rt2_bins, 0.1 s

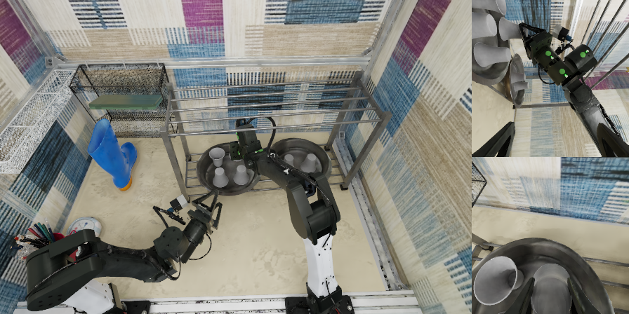R 542 -77 146, 77 24 -59, 24 -97 -8, 36. L 265 -3 212, 84 -53 8, -7 5 100, 86. Camera -111 -64 885, 63 0 -78, -2 -100 -1

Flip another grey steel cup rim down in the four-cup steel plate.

0 128 128 125 127 130 128 174 128 128 128 128 128 128 17
